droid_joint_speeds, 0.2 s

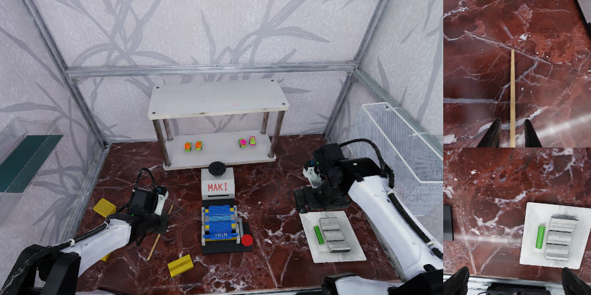R joints 6 70 67 -73 0 1, 233 -282 190, 22 2 -98, 8 -100 0, 89. L joints -16 77 31 -12 0 -1, 288 218 51, 51 -16 -85, -29 -96 1, 23. Camera -116 22 828, 70 -4 -72, -6 -100 0

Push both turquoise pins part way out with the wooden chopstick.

[0.00, 0.00, 0.00, 0.00, 0.00, 0.00, 0.00, -0.01, 0.00, 0.00, 0.02, -0.02, -0.03, 0.75]
